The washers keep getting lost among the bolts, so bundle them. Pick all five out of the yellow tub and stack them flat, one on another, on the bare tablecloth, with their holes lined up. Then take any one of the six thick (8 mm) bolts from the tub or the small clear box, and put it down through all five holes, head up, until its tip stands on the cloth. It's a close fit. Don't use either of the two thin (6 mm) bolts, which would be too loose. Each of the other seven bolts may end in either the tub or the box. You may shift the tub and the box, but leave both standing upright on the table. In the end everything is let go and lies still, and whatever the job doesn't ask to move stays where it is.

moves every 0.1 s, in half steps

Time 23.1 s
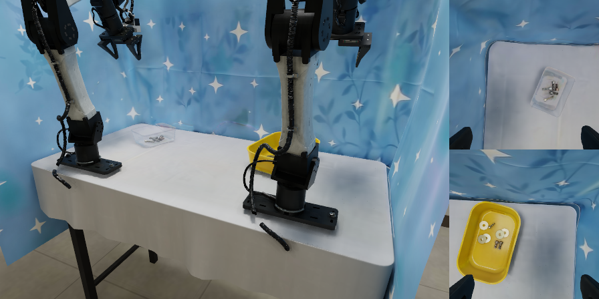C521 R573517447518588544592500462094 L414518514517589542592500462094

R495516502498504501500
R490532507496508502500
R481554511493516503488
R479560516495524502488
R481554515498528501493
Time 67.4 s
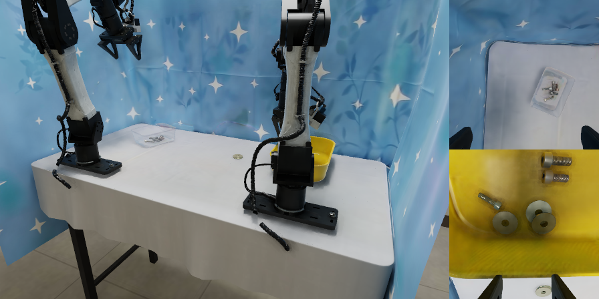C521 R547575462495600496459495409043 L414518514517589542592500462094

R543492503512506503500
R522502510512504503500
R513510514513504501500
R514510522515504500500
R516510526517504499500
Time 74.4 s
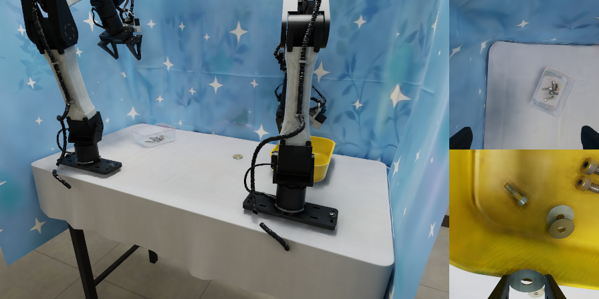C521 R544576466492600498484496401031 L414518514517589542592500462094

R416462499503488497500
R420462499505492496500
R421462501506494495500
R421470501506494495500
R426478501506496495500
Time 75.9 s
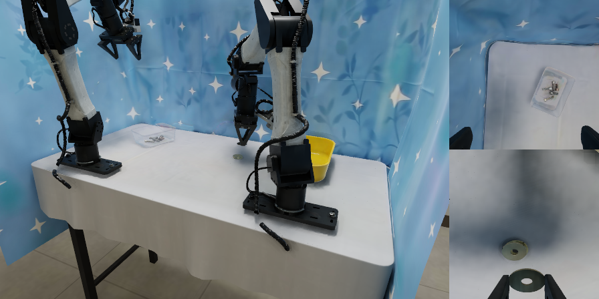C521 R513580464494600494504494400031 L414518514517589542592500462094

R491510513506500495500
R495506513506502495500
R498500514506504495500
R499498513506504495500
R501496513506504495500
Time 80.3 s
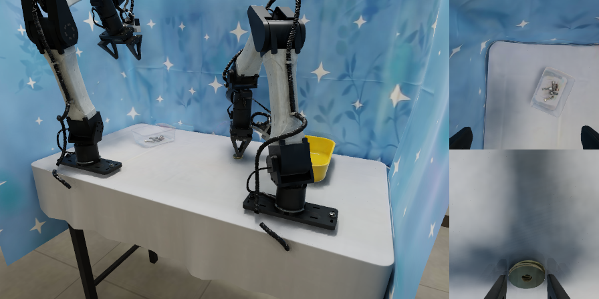C521 R511590467495600497503497400040 L414518514517589542592500462094

R498496505502500499508
R498496505
R498496505
R498496505
R499478507
R499460507
R513426501502504499500
R527398492502508499500
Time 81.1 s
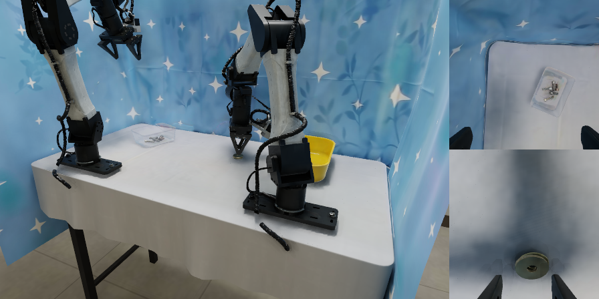C521 R510587468495600497503498400044 L414518514517589542592500462094

R552396474502514499500
R569398462504518498500
R575416457502520499500
R577446443499520498500
R578472430497520497500
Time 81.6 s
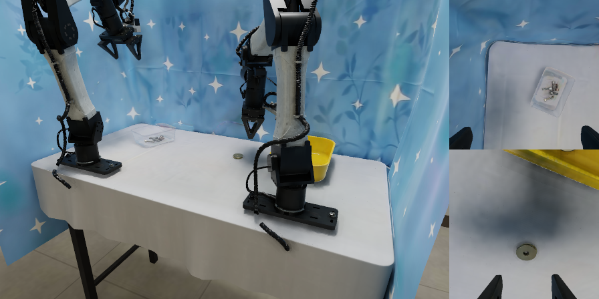C521 R521573464494600502491501400044 L414518514517589542592500462094

R578484425495520498500
R578482430499520498500
R578482434501518497500
R572484436501516497500
R572500450503516497506
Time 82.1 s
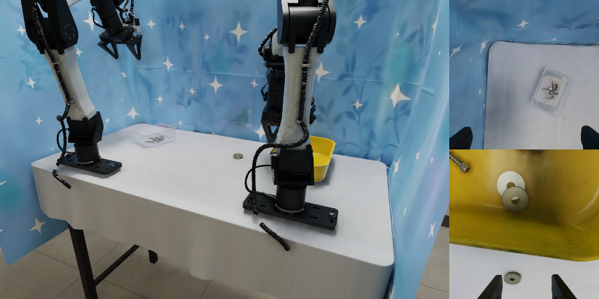C521 R536573453495600501475500403045 L414518514517589542592500462094

R568514460503516497506
R563520469503516497500
R547512487507510497500
R532510507511504495500
R520512515511502495500
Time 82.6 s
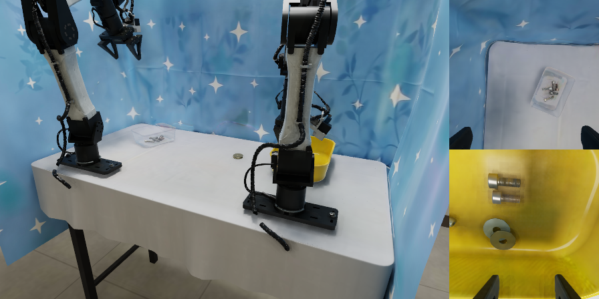C521 R544578448495600500464498407049 L414518514517589542592500462094

R517514519509500496500
R516518515507502497500
R517520512
R515520509503504497500
R515518509
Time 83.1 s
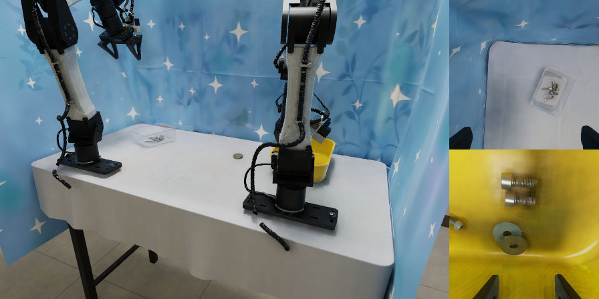C521 R545581451495600503464501407049 L414518514517589542592500462094

R514518507
R513516505501504497500
R514512502
R513506501
R513504499
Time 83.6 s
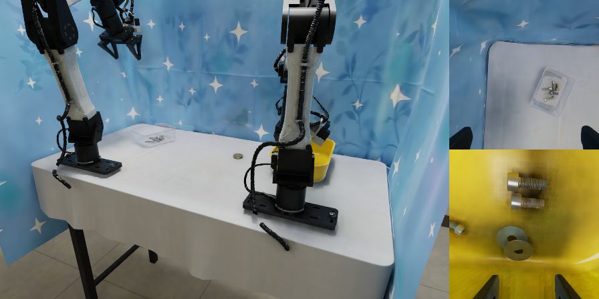C521 R545583453495600503464501407049 L414518514517589542592500462094

R512502497
R511502495
R511502495
R511502495
R511502495
R511502495
R511502495
R509502496
R505500498
hold
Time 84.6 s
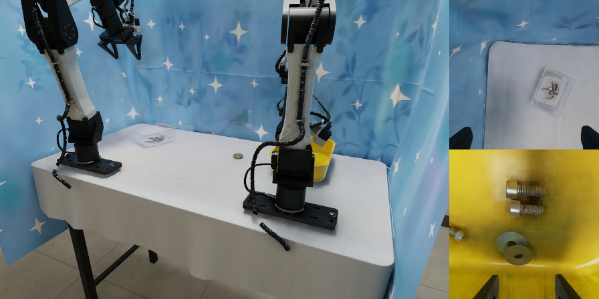C521 R546584452496600503462501407049 L414518514517589542592500462094

hold
hold
R500512504501492502500
R500522509502484504500
R499530512502478504500
R494532511502474504500
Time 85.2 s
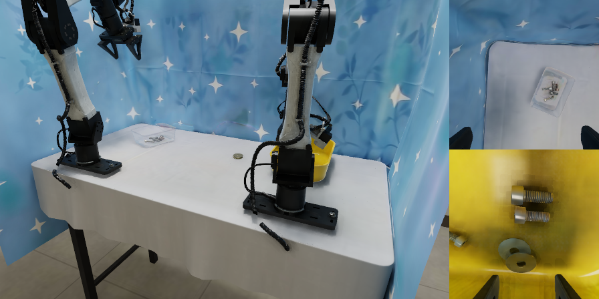C521 R547586453497600503466502406049 L414518514517589542592500462094

R492528512502476505500
R493522510502482505500
R493522510502486505500
R492522506501490506500
R491518504501492506500
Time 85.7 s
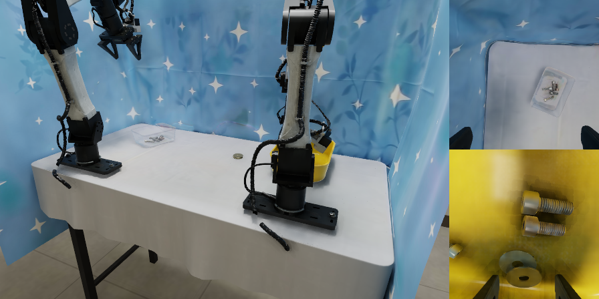C521 R548590453497600504471503404049 L414518514517589542592500462094

R491512504501492506500
R491506504501492506500
R495506502500492504500
R498506501498492501500
R496506502498494501500
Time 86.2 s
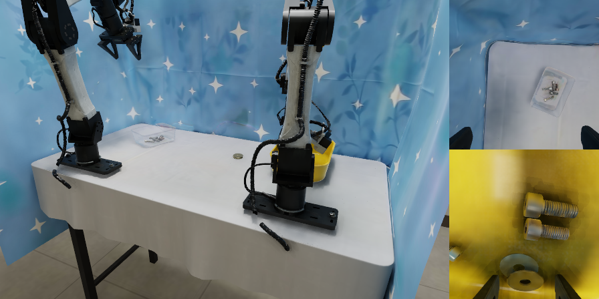C521 R548591454497600504471503404049 L414518514517589542592500462094

R496506502498494501500
R496506502498494501500
R496506502498494501500
R496506502498494501500
R496506502498494501500
R496504502498494501500
R496502502499494503500
hold
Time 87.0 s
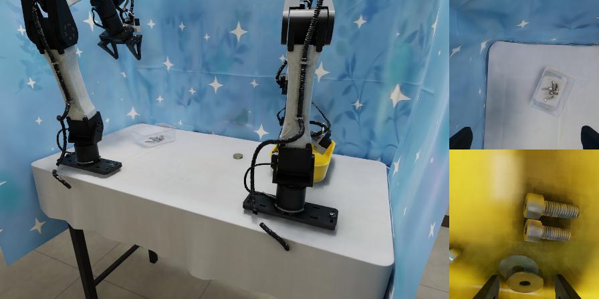C521 R548591454497600504472503404049 L414518514517589542592500462094

hold
R496502502
R496502502
hold
hold
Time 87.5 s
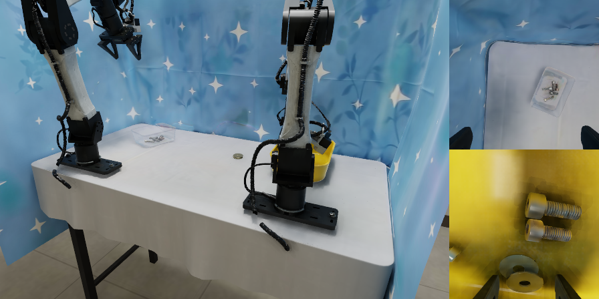C521 R548591454496600504474503404049 L414518514517589542592500462094

hold
hold
R499500503500500500495
R499498503500500500495
R498498505502500499491
R499498507503500501491
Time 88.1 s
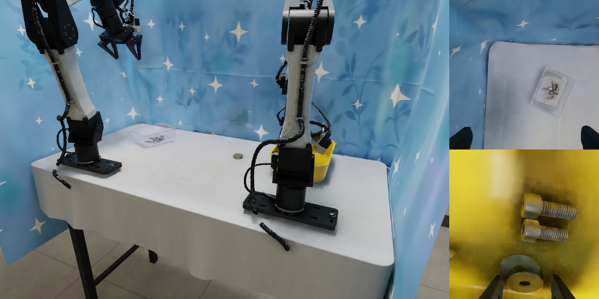C521 R548591453496600503474502404040 L414518514517589542592500462094

R501498508503500501491
R501498508503500501491
R500498509504500500491
R500498511504500500491
R500498511504500500491
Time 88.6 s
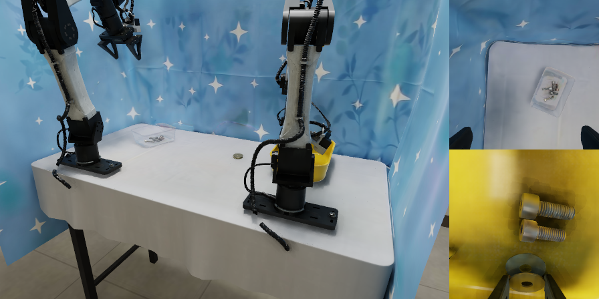C521 R547591453496600502474501403031 L414518514517589542592500462094

R500498511504500500495
R500498511504500500495
R500480511504500500495
R500462509504502500506
R507426506504498500500
